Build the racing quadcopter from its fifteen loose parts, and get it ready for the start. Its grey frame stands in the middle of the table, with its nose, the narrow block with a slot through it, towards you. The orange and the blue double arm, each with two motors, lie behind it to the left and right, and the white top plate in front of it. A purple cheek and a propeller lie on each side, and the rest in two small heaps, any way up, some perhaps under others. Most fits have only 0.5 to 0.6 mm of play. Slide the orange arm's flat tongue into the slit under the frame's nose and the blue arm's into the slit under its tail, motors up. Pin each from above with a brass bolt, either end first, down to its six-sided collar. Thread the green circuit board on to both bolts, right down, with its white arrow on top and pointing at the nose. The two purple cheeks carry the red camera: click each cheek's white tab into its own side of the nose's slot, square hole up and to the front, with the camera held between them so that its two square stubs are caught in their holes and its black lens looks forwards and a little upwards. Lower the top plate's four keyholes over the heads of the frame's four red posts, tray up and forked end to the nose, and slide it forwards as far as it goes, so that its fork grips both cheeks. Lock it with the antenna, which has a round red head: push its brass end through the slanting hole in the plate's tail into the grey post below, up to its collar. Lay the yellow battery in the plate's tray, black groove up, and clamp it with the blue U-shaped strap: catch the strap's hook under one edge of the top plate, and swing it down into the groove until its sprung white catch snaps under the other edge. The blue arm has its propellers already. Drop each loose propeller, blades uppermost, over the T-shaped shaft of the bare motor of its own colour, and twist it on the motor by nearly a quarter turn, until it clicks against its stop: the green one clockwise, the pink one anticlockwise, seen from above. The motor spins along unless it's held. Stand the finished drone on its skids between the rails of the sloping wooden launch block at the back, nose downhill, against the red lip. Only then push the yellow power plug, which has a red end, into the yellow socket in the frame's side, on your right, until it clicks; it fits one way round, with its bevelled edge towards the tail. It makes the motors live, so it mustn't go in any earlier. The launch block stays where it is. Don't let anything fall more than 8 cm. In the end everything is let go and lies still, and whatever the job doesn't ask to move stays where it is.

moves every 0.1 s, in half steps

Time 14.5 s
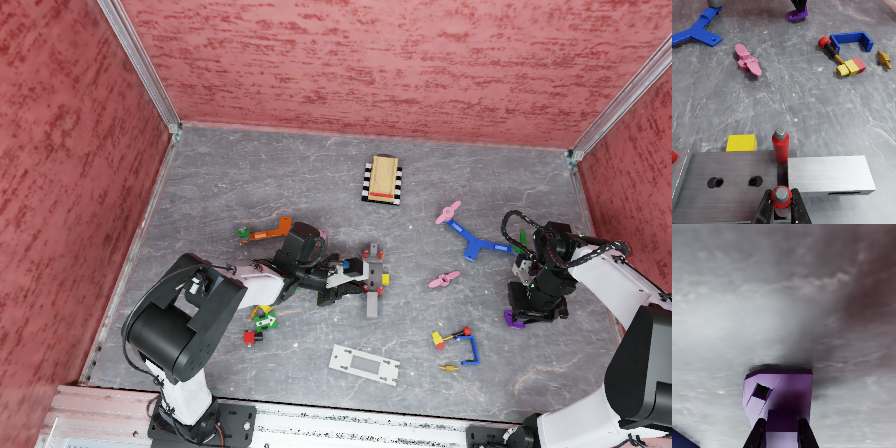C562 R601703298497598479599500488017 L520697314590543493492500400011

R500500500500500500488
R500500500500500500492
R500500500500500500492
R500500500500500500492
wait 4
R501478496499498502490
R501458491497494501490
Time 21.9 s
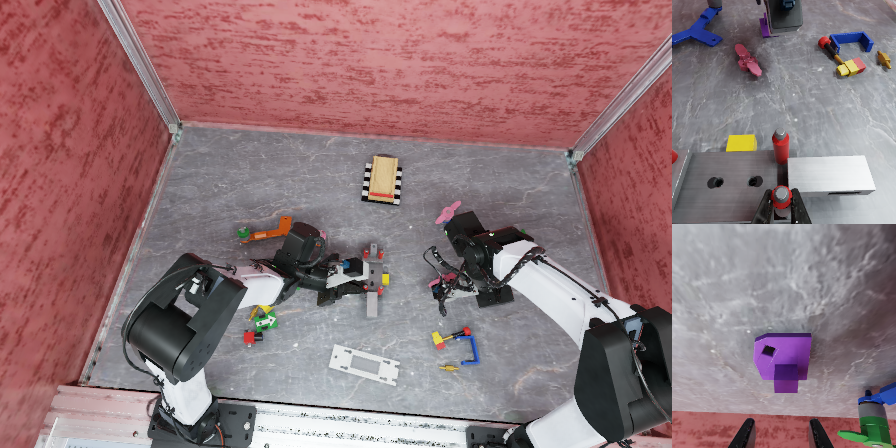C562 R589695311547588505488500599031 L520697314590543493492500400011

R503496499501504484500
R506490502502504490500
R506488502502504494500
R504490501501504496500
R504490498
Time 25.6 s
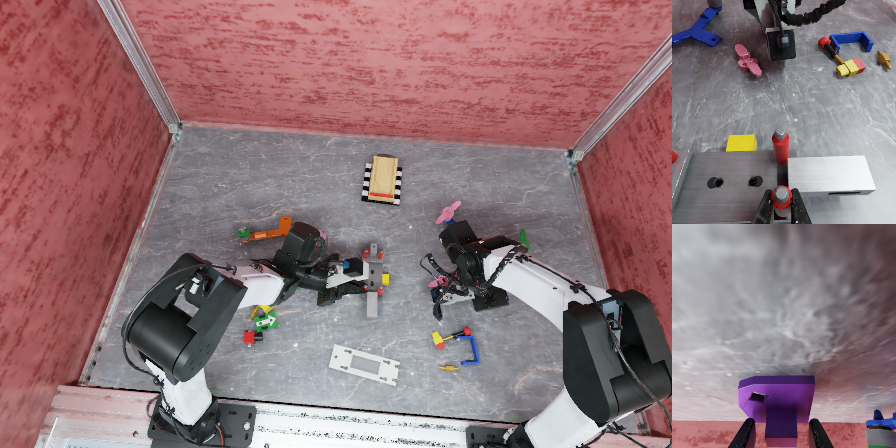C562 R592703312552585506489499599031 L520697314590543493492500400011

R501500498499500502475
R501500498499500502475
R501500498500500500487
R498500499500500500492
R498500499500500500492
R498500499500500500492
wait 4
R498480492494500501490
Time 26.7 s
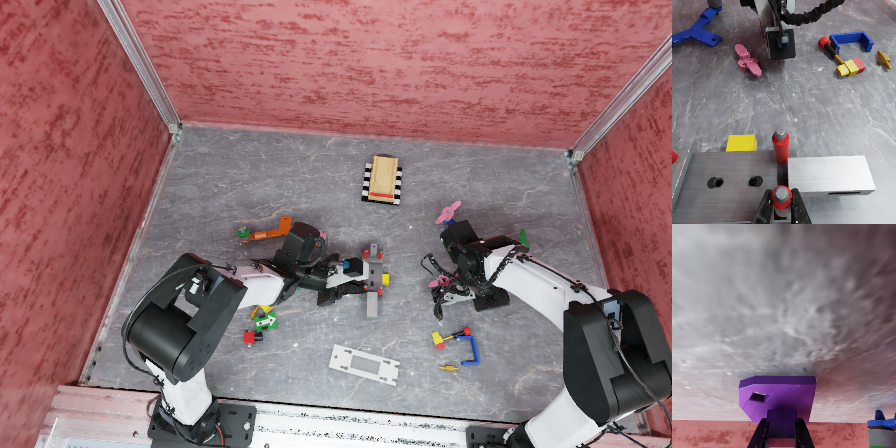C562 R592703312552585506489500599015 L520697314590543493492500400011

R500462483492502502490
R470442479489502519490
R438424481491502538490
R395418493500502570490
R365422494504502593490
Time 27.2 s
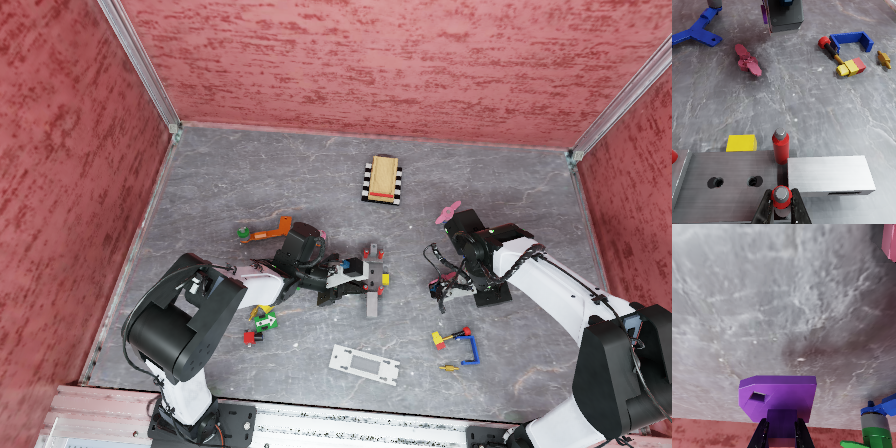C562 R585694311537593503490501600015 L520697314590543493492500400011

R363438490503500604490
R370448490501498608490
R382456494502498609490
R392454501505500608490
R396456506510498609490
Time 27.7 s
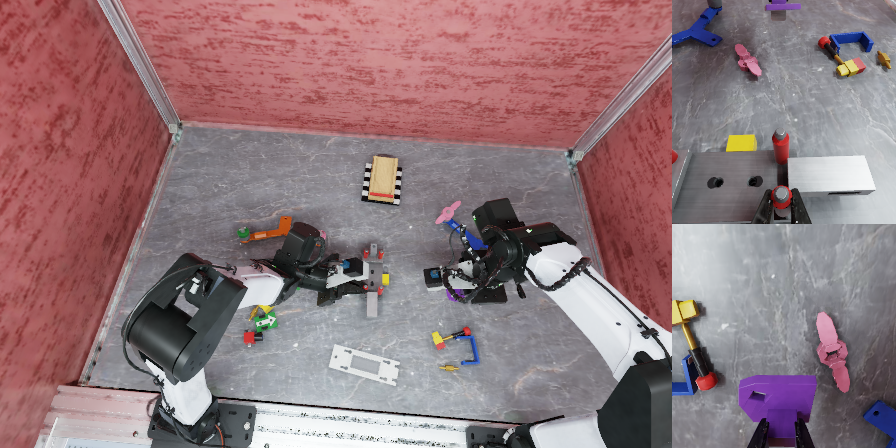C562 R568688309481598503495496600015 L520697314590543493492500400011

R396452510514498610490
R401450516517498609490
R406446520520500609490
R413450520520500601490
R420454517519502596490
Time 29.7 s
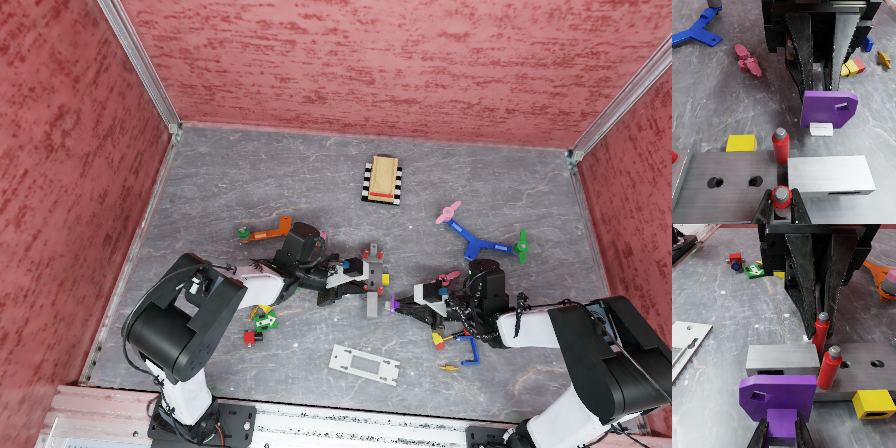C562 R534698303405529511511498599015 L520697314590543493492500400011

R477512487500490514490
R484500489501490513490
R486484495505490513490
R487470501511490512490
R487468501511490512490
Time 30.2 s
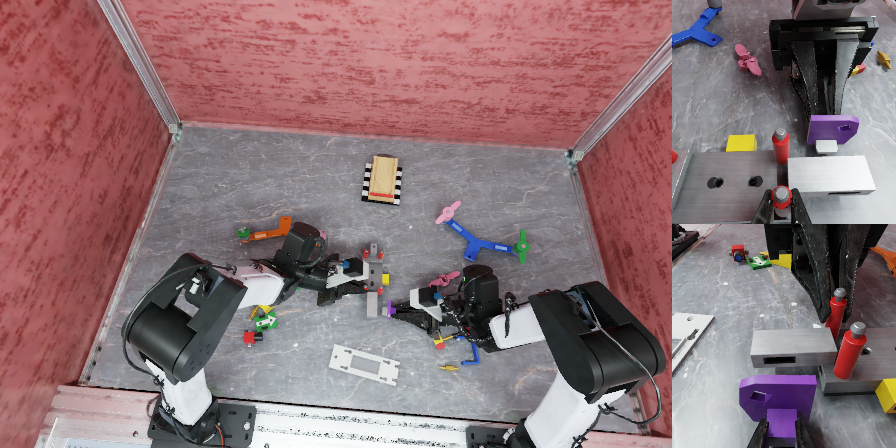C562 R533703302405529509510502599015 L520697314590543493492500400011

R488470499508490513490
R488470499508490513490
R490474500508492510490
R493480500506494509490
R494486501504496505490
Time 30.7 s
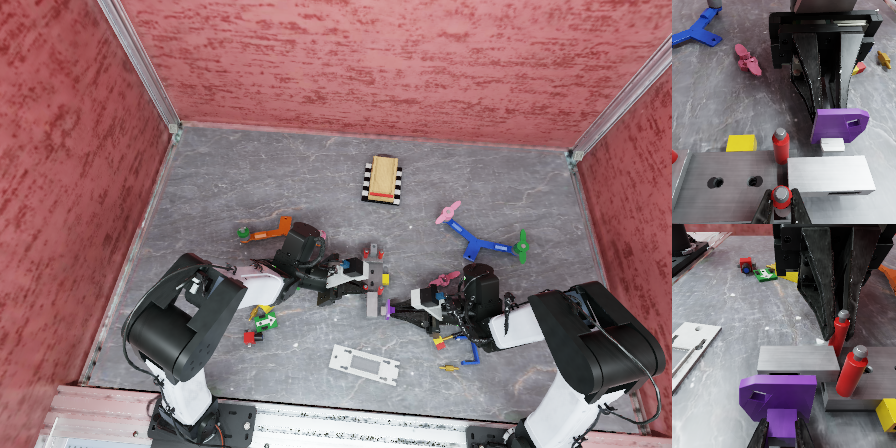C562 R532700301403524507507499600015 L520697314590543493492500400011

R498492503
hold
hold
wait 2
R496502499
R491500499499502494490
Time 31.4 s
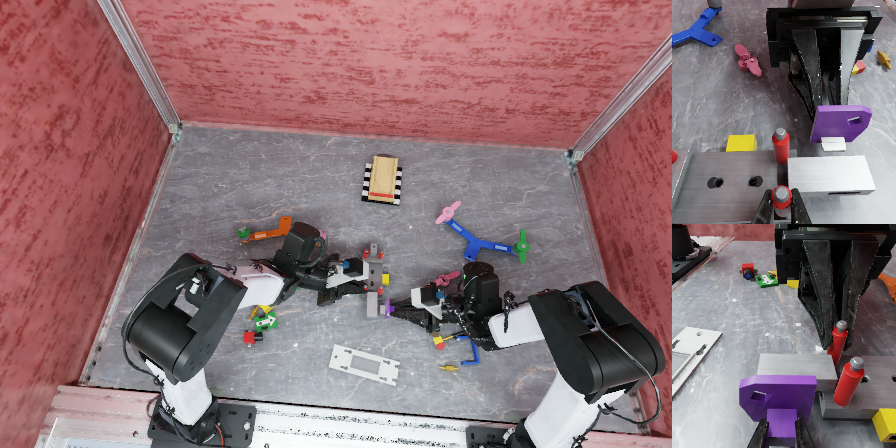C562 R532699301403523506505498600015 L520697314590543493492500400011

R493500500
R498500503
R502500508501506496490
R503502509501506496490
R503502509501506496490
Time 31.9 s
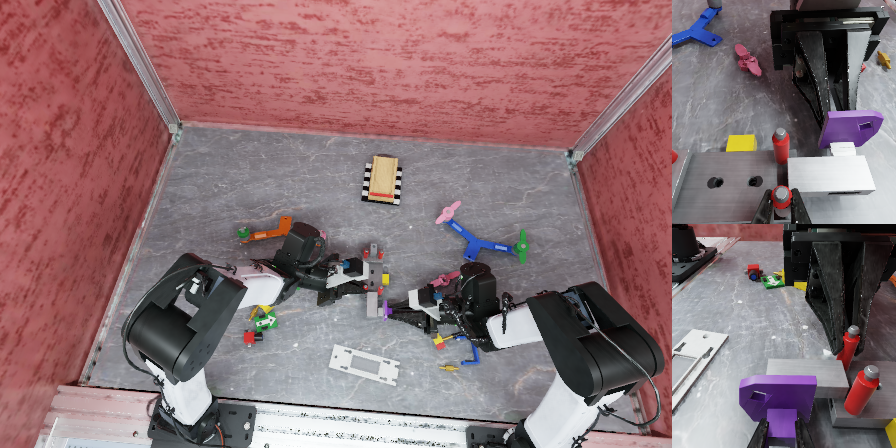C562 R531699300403523504504499600015 L520697314590543493492500400011

R503502509502506497490
R503500509502506497490
R503500507
R502500504
hold
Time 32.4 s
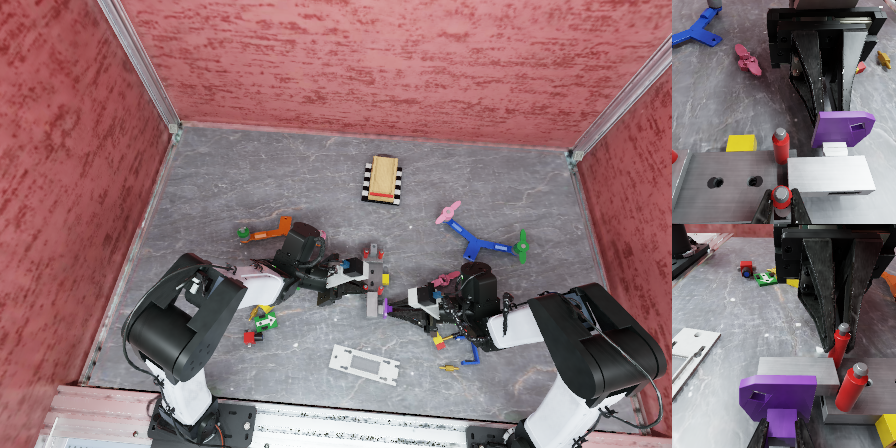C562 R531699302403525507507498600015 L520697314590543493492500400011

hold
hold
hold
R498500499
R496500499
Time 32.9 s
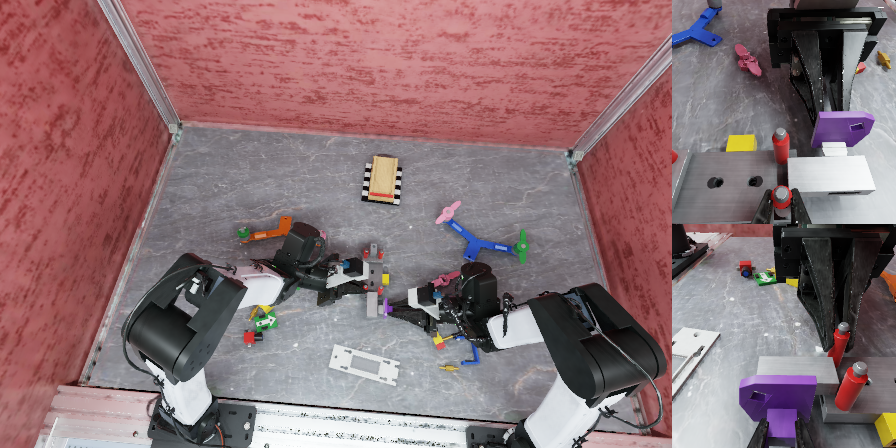C562 R531699302403525507507498600015 L520697314590543493492500400011

R494500501
R493500500
R491502499
R490502498
R492504497
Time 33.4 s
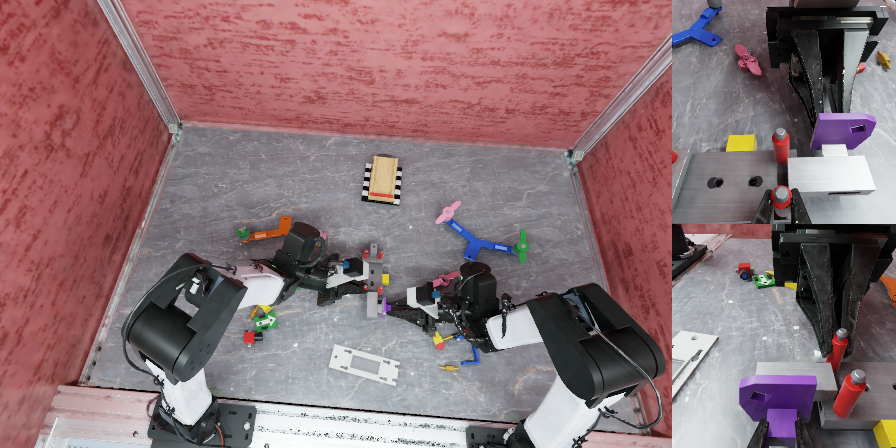C562 R530698302403525508507498600015 L520697314590543493492500400011

R496504499
R497504498
R497504498
R497504498
R497504498
R497504498
R497504498
R497502498
hold
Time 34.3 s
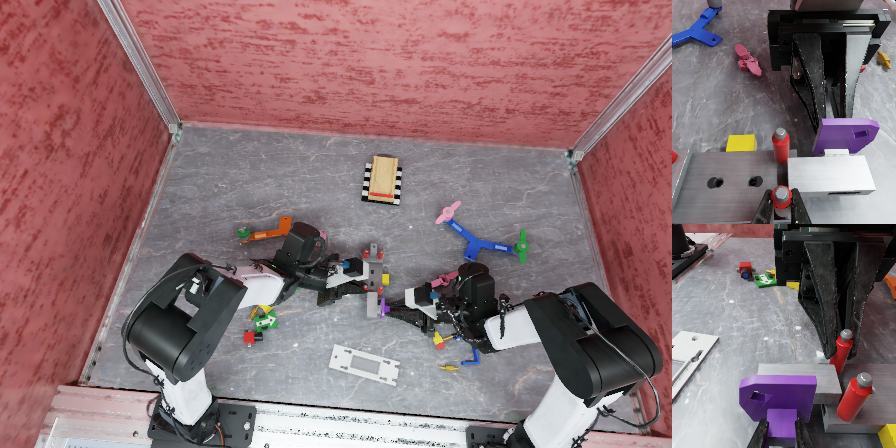C562 R529699302403525507507498600015 L520697314590543493492500400011

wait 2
R499500502
R493500503
R491500503
R488500504
R487498501 L502500501
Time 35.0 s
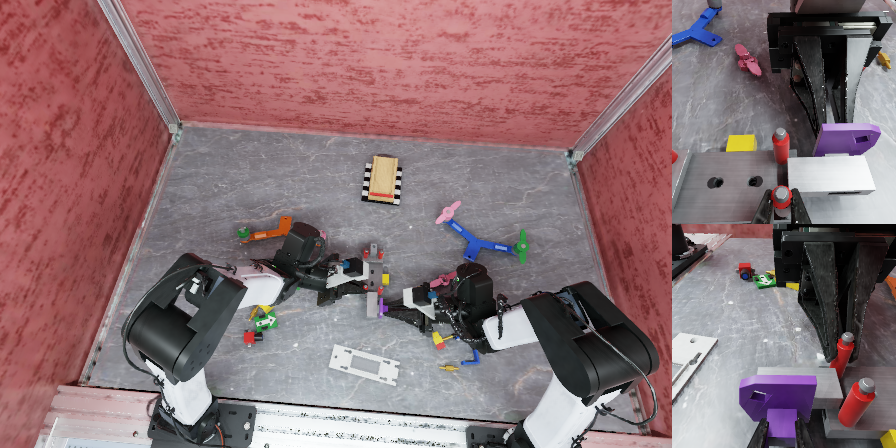C562 R528699302403525507507498600015 L520697314590543493492500400011

R487498501500498500490 L503496499501500498491
R490498500
R493498500
R496498499
R496498499
R496498499
R496498499
R496498499
R496498499
R496498499
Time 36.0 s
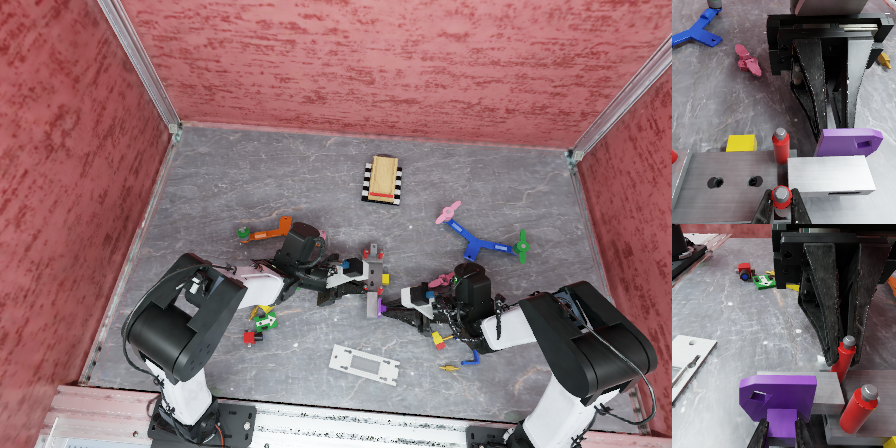C562 R528699302403525507507498600015 L520697313590543493492500400011

R496498499
R496498499
R496498499
R496498499
R499500502 L499498502
R503500502500502500490 L498500503500498500491
L498500503500498500517
L498500503500498500517
L498498503500498500514
R506500502 L507478515509500494500
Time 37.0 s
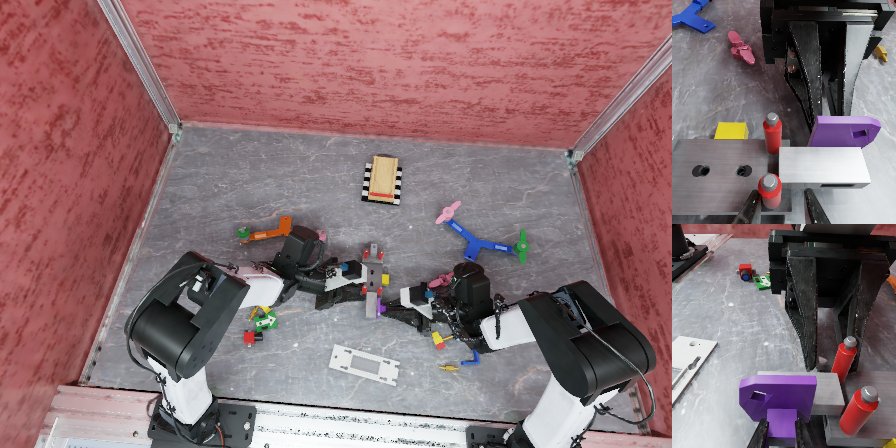C562 R527699302403525506506499600015 L519700312589544492493496400026

R504500501 L505478513508500496500
R504500501 L505478513508500496500
R504500501 L505480513508500496500
R504500501 L505480513508500496500
R504502501 L505480513508500496500
R502504501501500498490 L506480512508500496500
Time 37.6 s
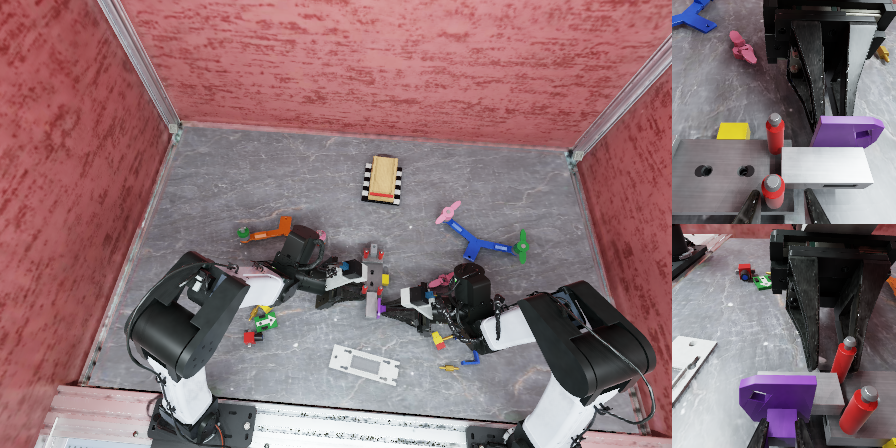C562 R527699302403525507507498600015 L519699313589545492493496400026

R502504501 L494468505505502496500
L480456498501502498500
L463454494499500504500
L450460495496496509500
L407496469484482530508
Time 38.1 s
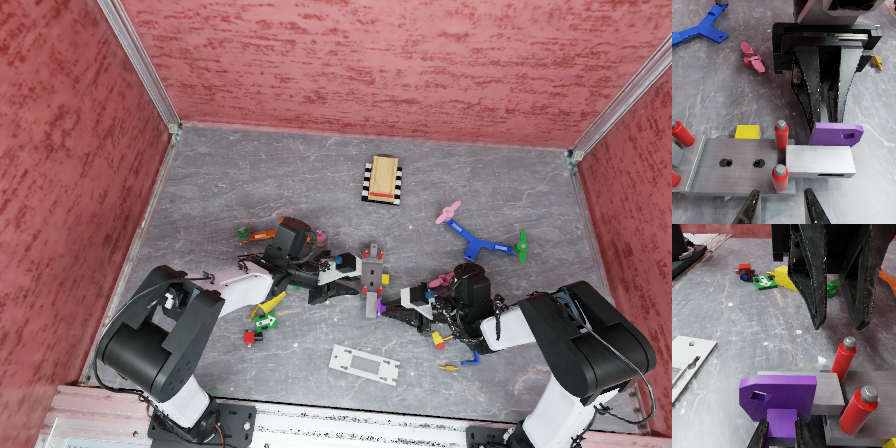C562 R527699302403525507507498600015 L514692313588547495496497400028

L369528443471466548508
L340538418468452560514
L330540404467446565510
L340532404473448564513
L349528405474450562508
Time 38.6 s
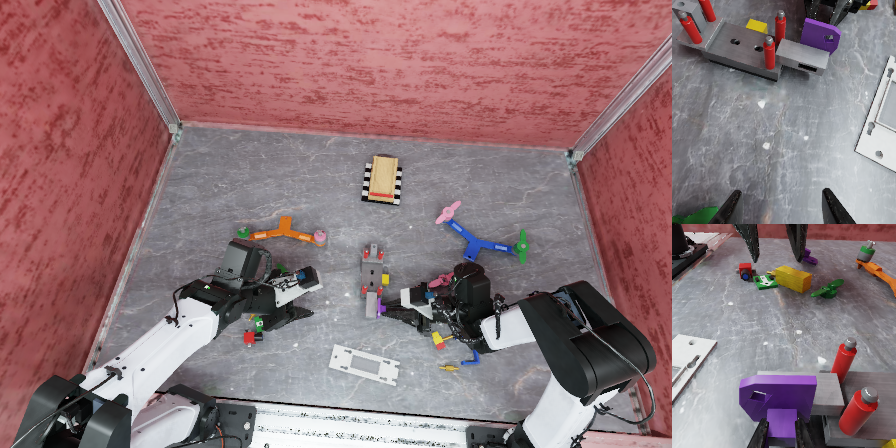C562 R527699302403525507506497600015 L487689302569571515528494404048

L364526405477462554510
L374524405480472547506
L384522422483478535500
L392518438489480526500
L412522456489480516500
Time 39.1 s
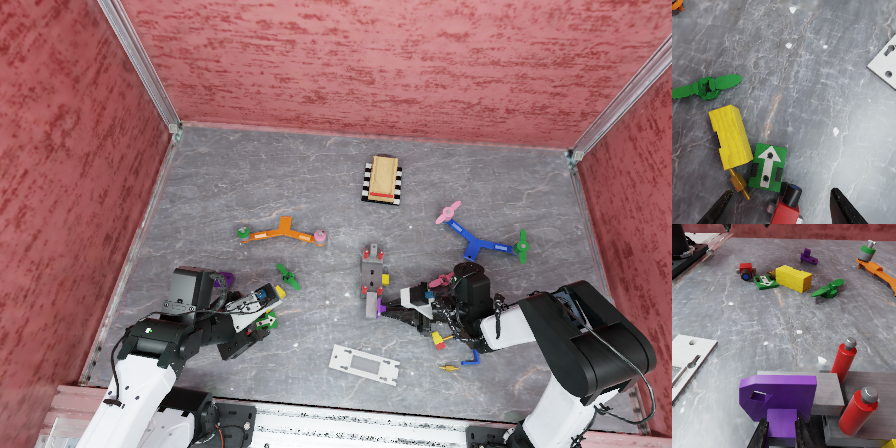C562 R527699302403525506506498600015 L464686293548583530550502414056

L431522469488482511500
L462524474488492506500
L483524479488500504500
L496520481492504502500
L499520484490504500500
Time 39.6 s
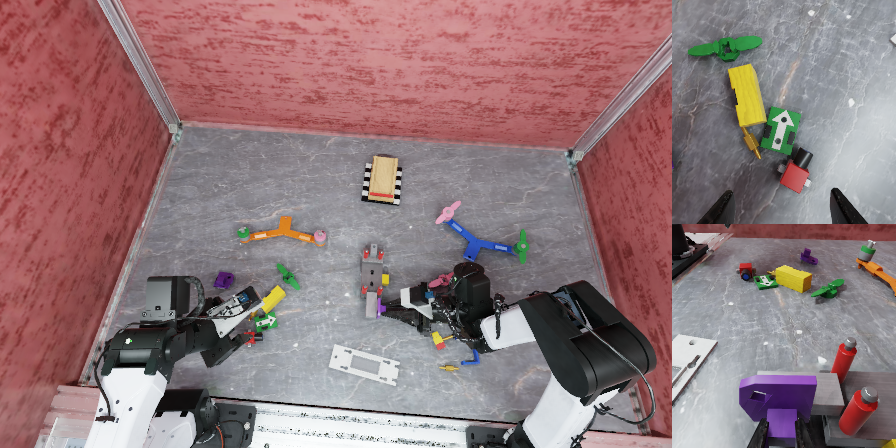C562 R527699302403525506506498600015 L457686291542585532556503417056

L500518486493504500500
L502518487491502499500
L501516488493502500500
L500512493494500498500
L501506496
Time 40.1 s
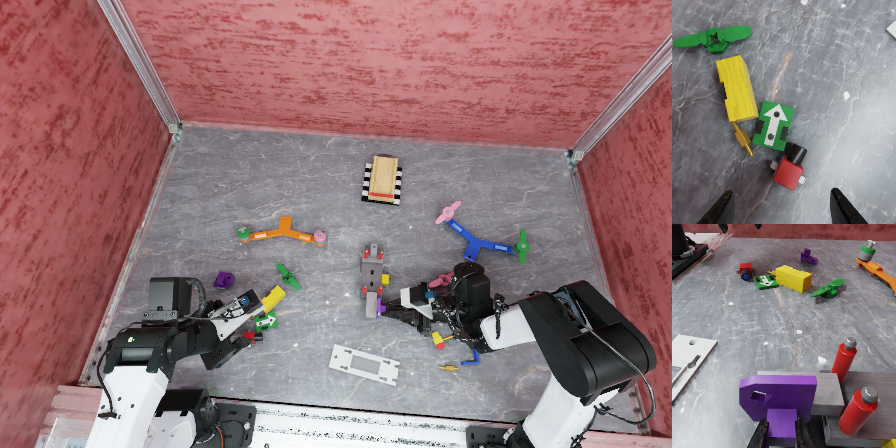C562 R527699302403525506506498600015 L457688290542586529555501417056

hold
hold
hold
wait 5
L496506502487480505500
L491514503476458510500
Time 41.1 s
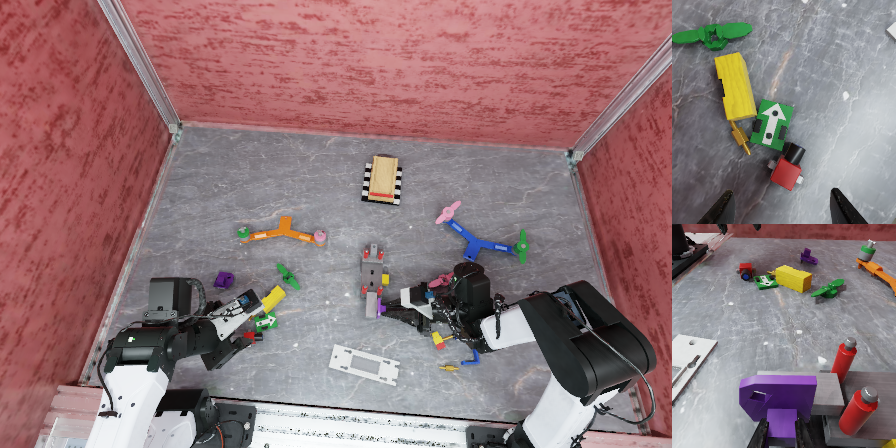C562 R527699302403525506506498600015 L457689289542587527558498418056

L487522498452422520500
L479524495435394530500
L481518499427382539500
L482508505425380545500
L486506513434392546500
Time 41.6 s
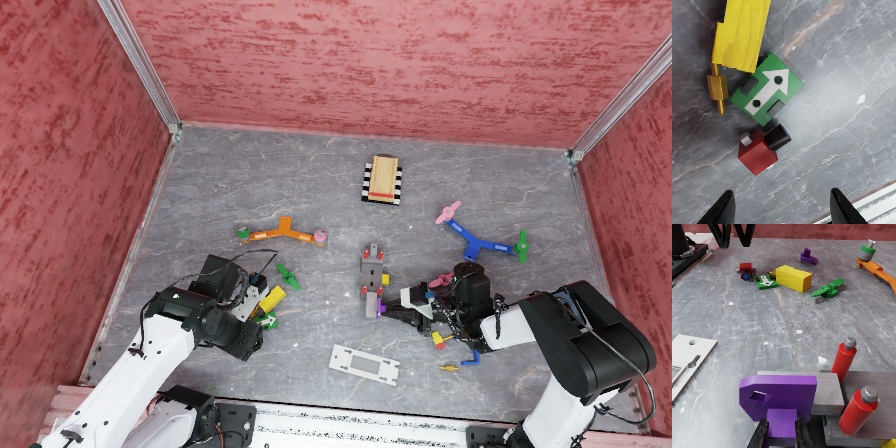C562 R527699302403525506506498600015 L459695286519598498591482463056

L488506514440406544500
L489506516455426537500
L490508515463442533500
L489508509472460527500
L488508504480474522500
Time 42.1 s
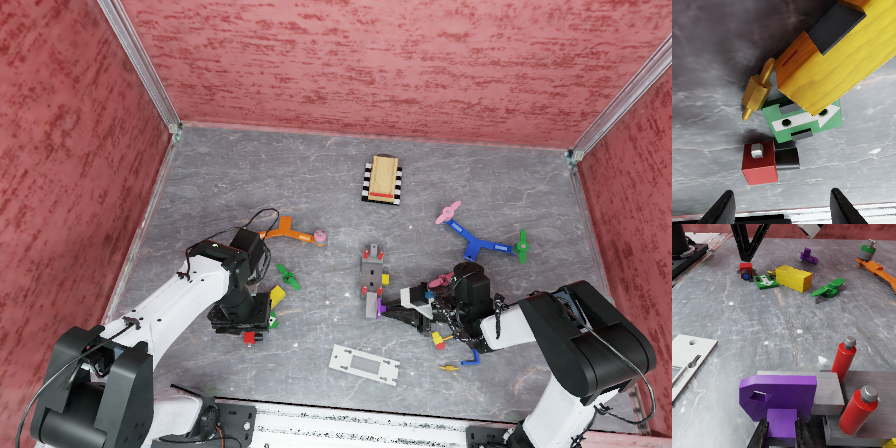C562 R527699302403525506506498600015 L460698290509597475600492504056

L486502500487484518500
L485498497493492514500
L487494498494496513500
L487494498496498512500
L487494498496498512500
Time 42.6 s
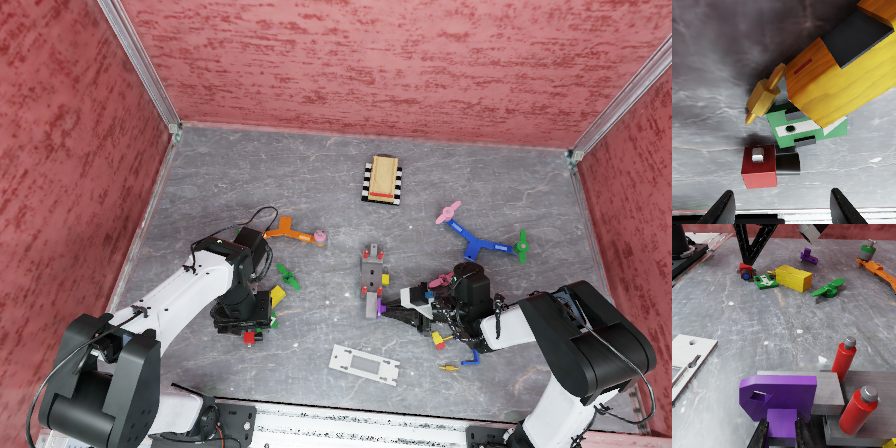C562 R527699302403525506506498600015 L460699290508596473599495509056

L485494497496498512500
L487494498496498509500
L490498498497500508500
L494500498
hold
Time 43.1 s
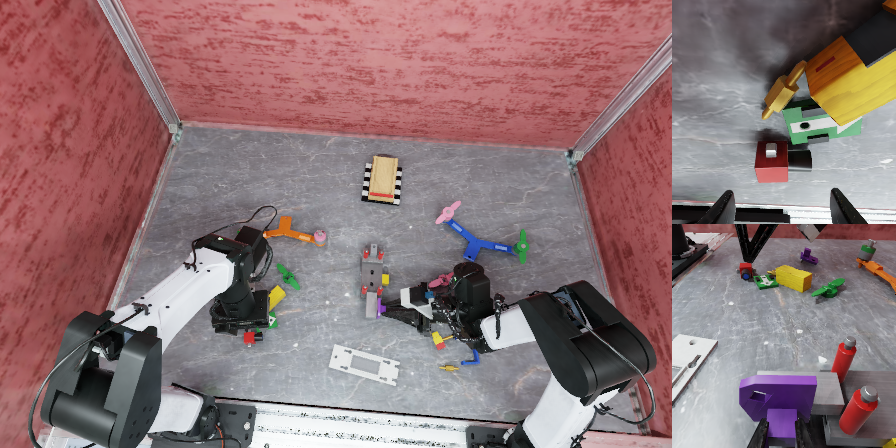C562 R527699302403525506506498600015 L458698290503596472600500510056

hold
hold
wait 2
L502502508519496504500
L499504516540494509500
L491498520575486515500
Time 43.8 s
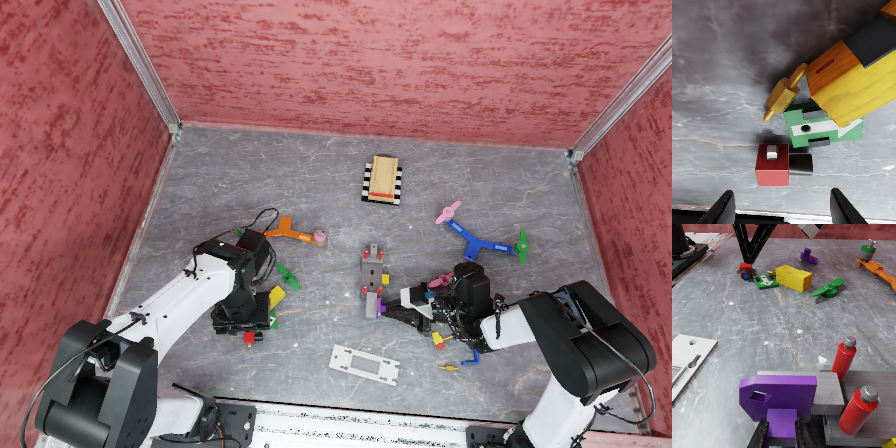C562 R527699302403525506506498600015 L458698290500598480599502510056

L482492526602476522500
L478484528613472520500
L478480531616468515500
L482482529606470508500
L487482525597472501500
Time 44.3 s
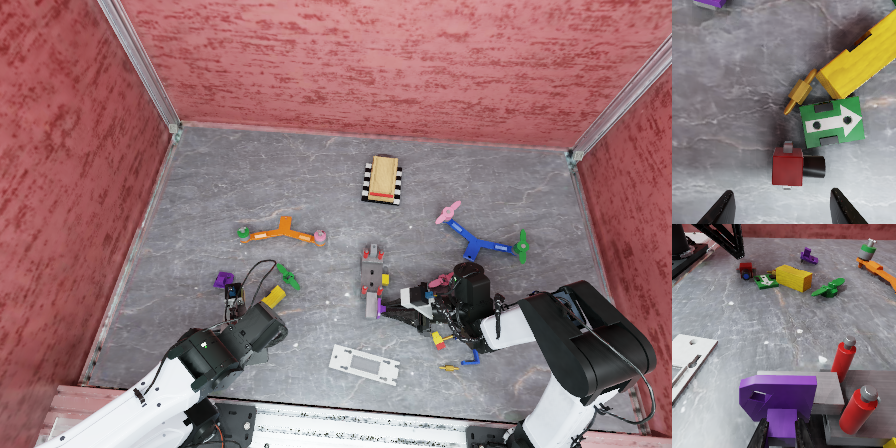C562 R527699302403525506506498600015 L456697287491591540599503515056

L497486518580480497500
L506490509569488495500
L512496501551500497500
L512502496538508502500
L503500502526502501500
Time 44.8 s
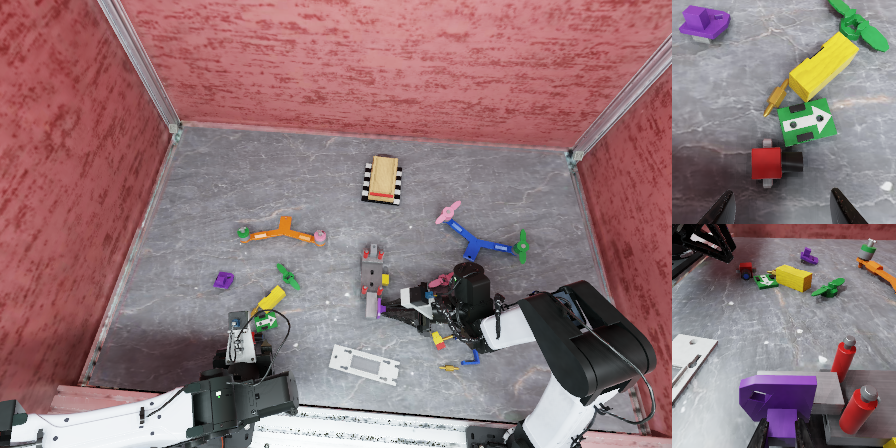C562 R527699302403525506506498600015 L460697284494575566600500508056

L496498509517498500500
L494496513514494497500
L494498513511496498500
L495500511511496498500
L495500511508498498500
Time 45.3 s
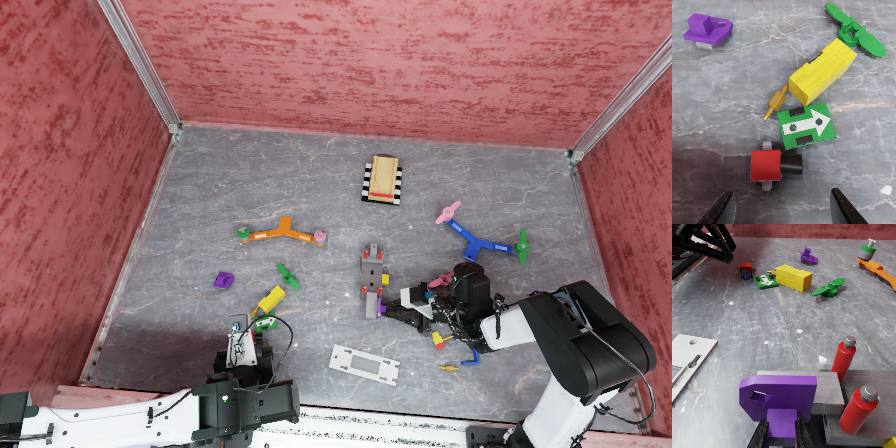C562 R527699302403525506506498600015 L460697284494573569600500509056

L497500508507498497500
L501498506
hold
hold
hold
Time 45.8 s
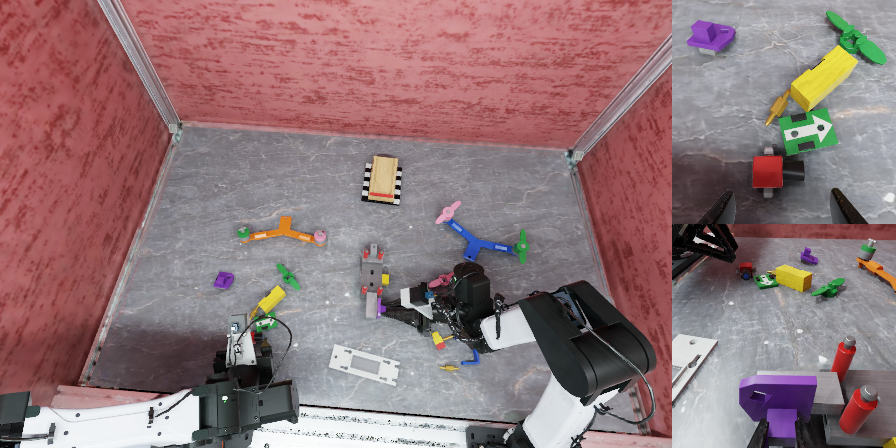C562 R527699302403525506506498600015 L460697285493570571600499510056

hold
hold
L500512507498500503500
L503524514497498505500
L504522512
L506520509495502504500
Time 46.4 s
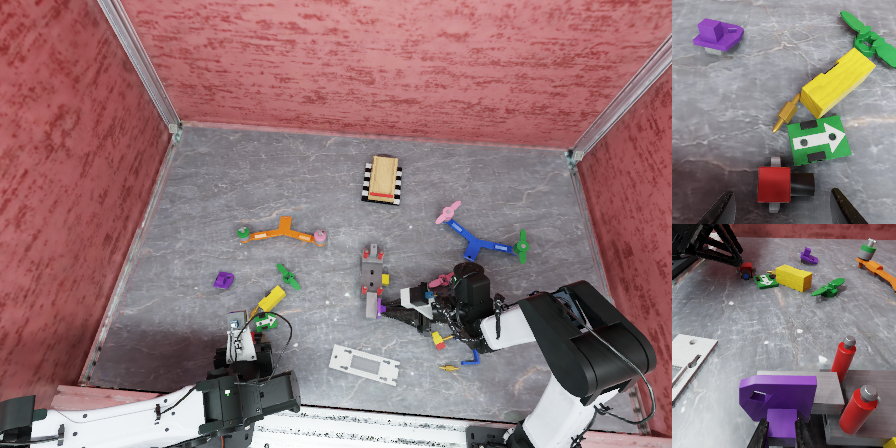C562 R527699302403525506506498600015 L458699287489570570599501514056

L504520508493500503500
L504516505493500503500
L506514499493504503500
L511510495493506500500
L511514498494506498500
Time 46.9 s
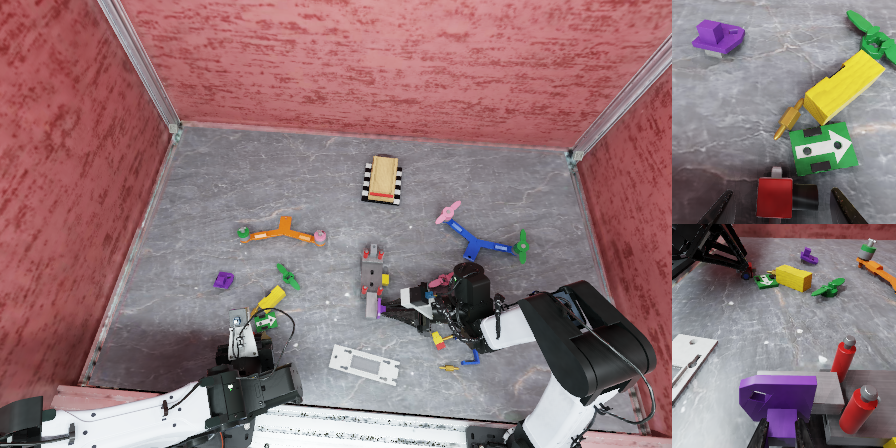C562 R527699302403525506506498600015 L458701289487570570599503515056

L513518499495504497500
L513520502495504497500
L512520501494504498500
L507522500494504498500
L504522498493504500500
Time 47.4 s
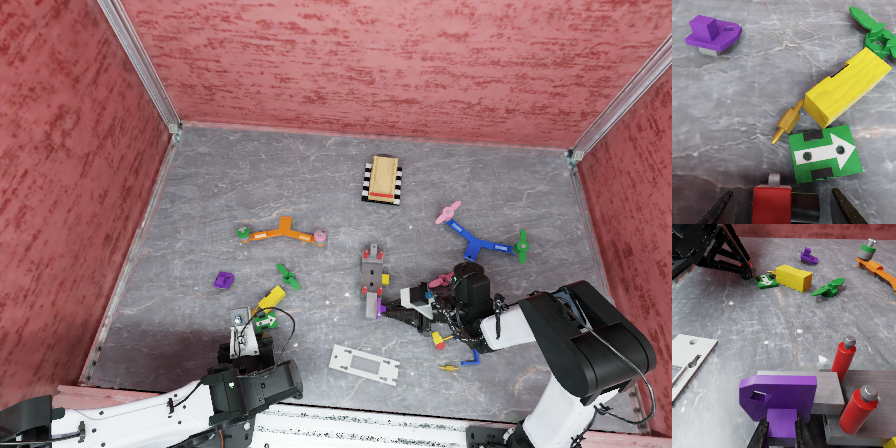C562 R527699302403525506506498600015 L458703290487569571599503515056

L505518496493504500500
L511512495492504497500
L512510496492504497500
L511508495492504497500
L509508494494504498500
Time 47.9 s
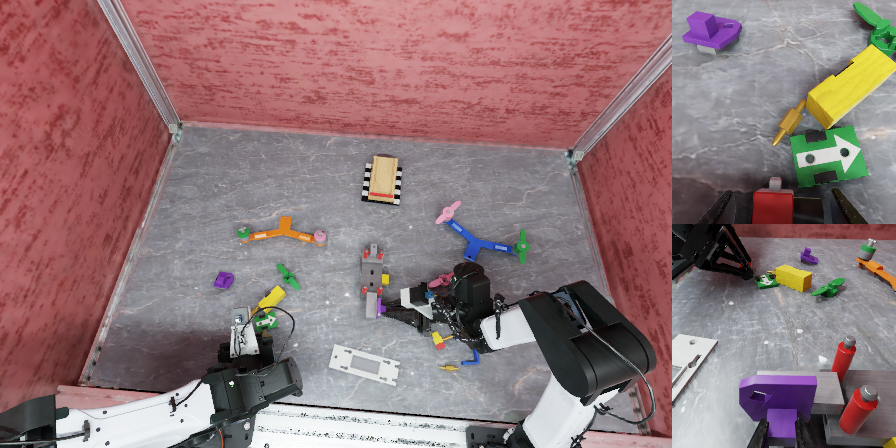C562 R527699302403525506506498600015 L458704291487570570599503515056

L508508491494504498500
L507508493494504498500
L505506496
L504504498
hold
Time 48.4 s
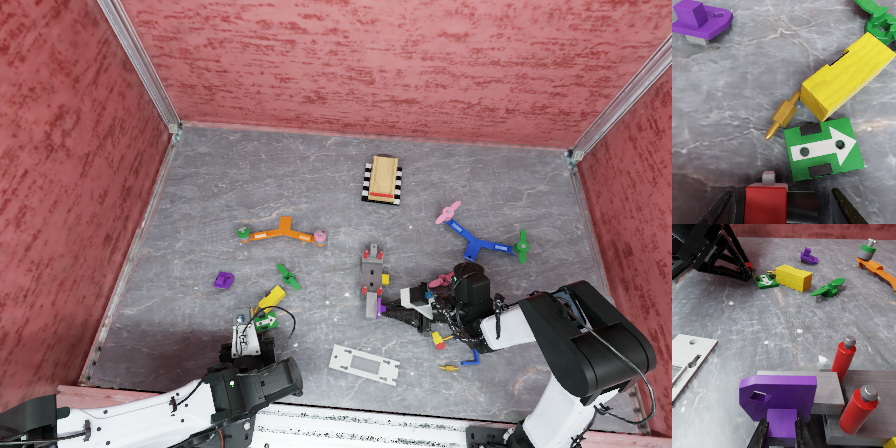C562 R527699302403525506506498600015 L458705290489572569599503514056

hold
hold
hold
L499498502502500501470
L499498502502500501470
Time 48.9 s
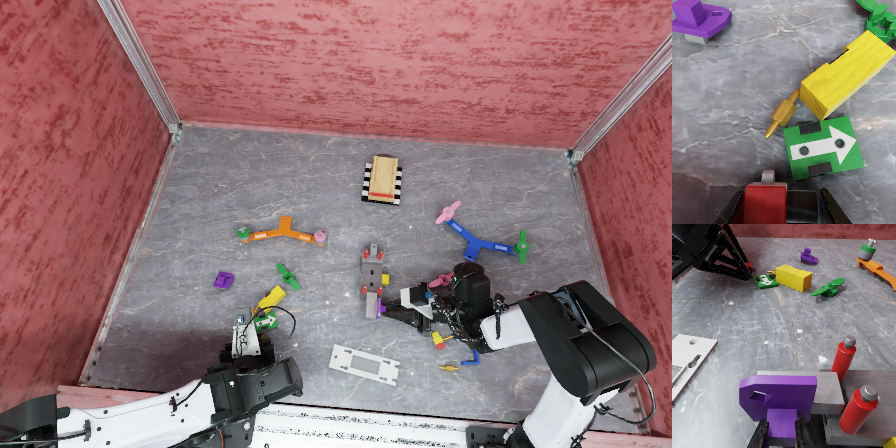C562 R527699302403525506506498600015 L459705290489572568599503513040

L499498502502500501483
L499498502502500501489
L499498502502500501489
L499498502502500501489
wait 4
L495482497497502505490
L491466492493504510490
L521452483474528516490
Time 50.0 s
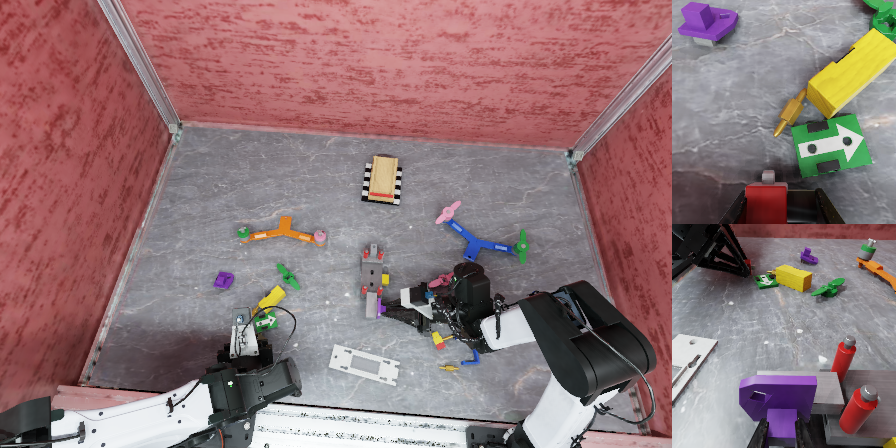C562 R527699302403525506506498600015 L458703289487573567599507511038

L560442476456550518490
L593448475434574518490
L609458473421590516490
L609470476418602506490
L614472477422610492490
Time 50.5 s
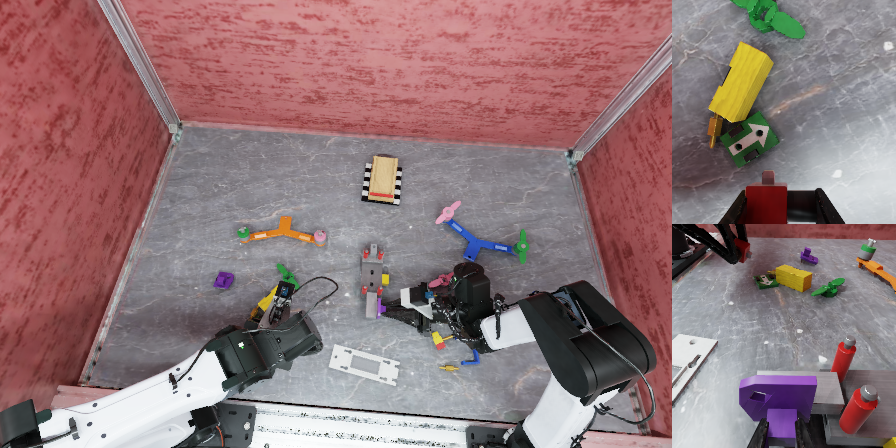C562 R527699302403525506506498600015 L473693290500592539594512470038

L614466479433614470490
L617458482443616456490
L620454488456614438490
L624450493466614426490
L627446506480606413490
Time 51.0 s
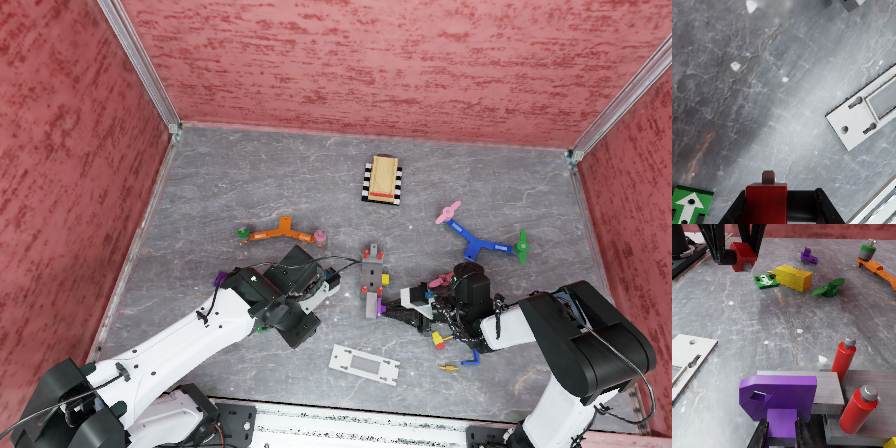C562 R527699302403525506506498600015 L490690292531595497559478423038

L633442519492598402490
L632450531502580402490
L632456541508564404490
L626472532507550420490
L622484524506540436490
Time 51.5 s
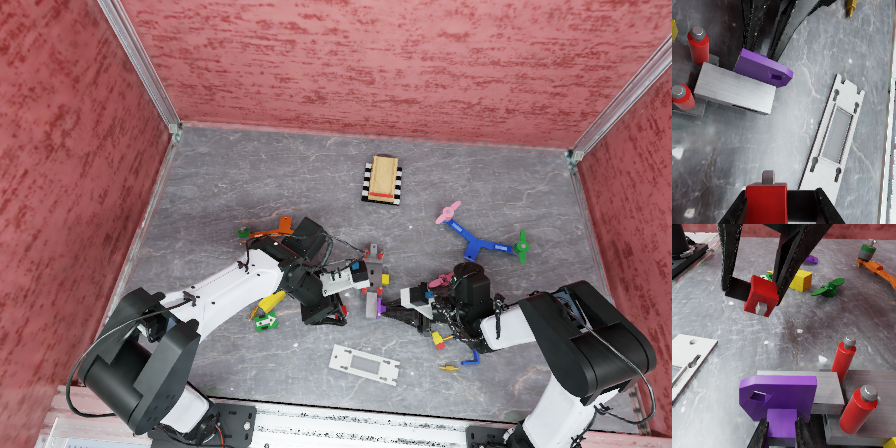C562 R527699302403525506506498600015 L508692298560576474512459410038

L594490509501528452490
L571492496498520464490
L549480493498512472490
L537472496498508474490
L531468497496506478490
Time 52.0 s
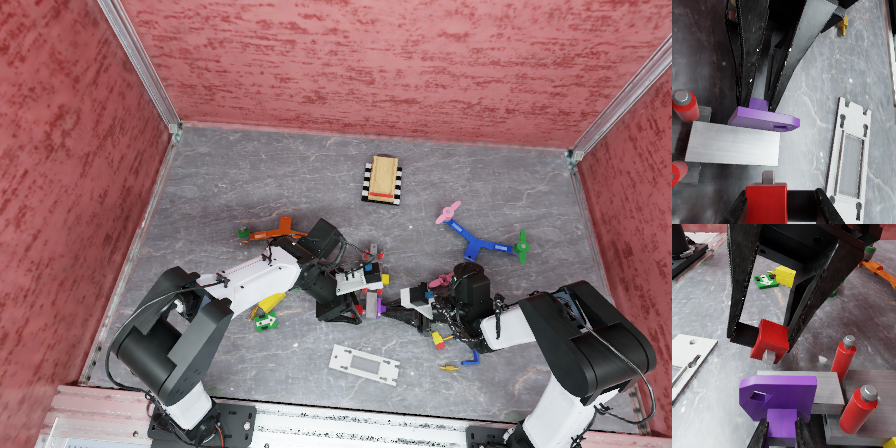C562 R527699302403525506506498600015 L515696299565570470502460408038

L526470494495506479490
L525470493494506481490
L525470493494506481490
L522474493495506482490
L519476496496506485490
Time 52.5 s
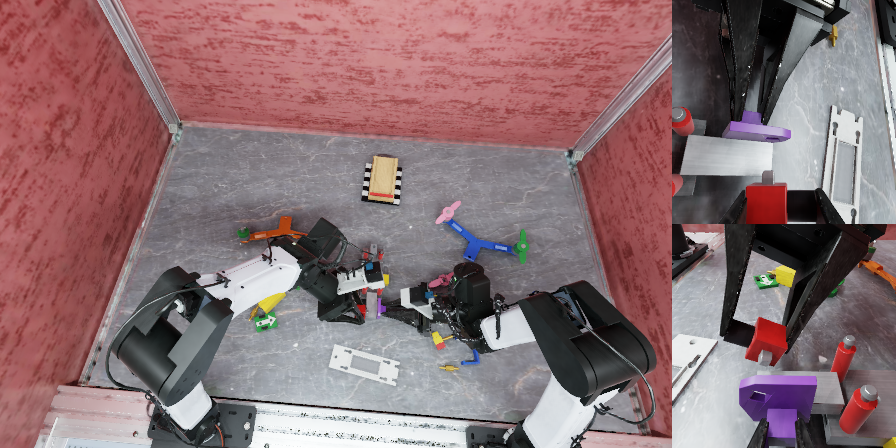C562 R527699302403525506506498600015 L517694298568567469499458409038

L514482497498504489490
L508488498497502493490
L502496497
hold
hold
